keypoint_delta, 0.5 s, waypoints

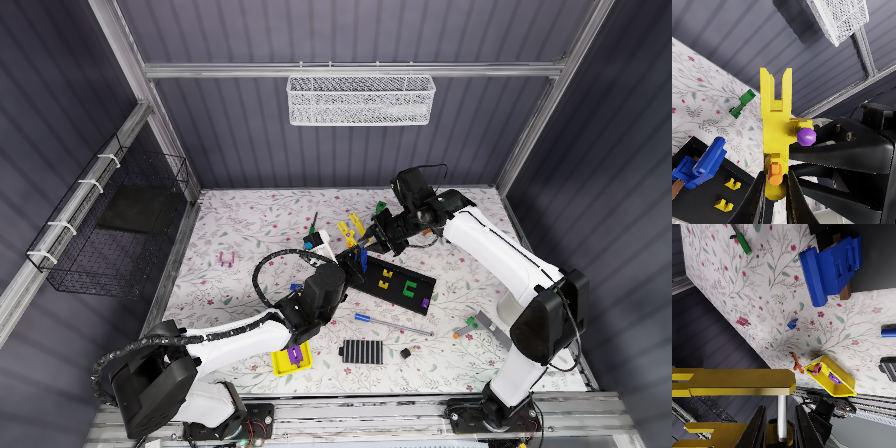R 72 642 462, -64 75 15, 53 57 -63, 24. L 44 639 437, 41 17 90, 65 -75 -15, 16. Camera 872, 0 78 63, 100 0 0

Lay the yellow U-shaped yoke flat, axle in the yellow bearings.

R500500500513514485488487514 L500500500489511503510488498
